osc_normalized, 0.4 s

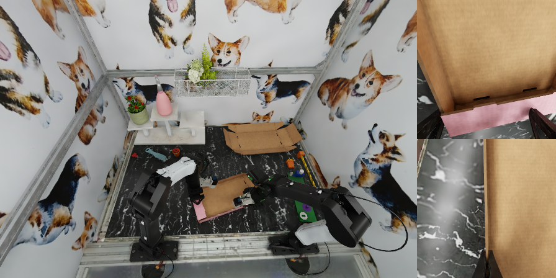R 174 -114 37, -6 41 -91, 96 28 6, 2. L 231 128 49, -20 -5 -98, -95 -22 21, 91. Camera -121 78 895, 65 -3 -76, -4 -100 0

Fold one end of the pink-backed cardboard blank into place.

[-0.001, 0.000, 0.000, 0.000, 0.000, 0.000, 1.00, 0.049, 0.088, 0.003, 0.001, -0.012, 0.441, -1.00]
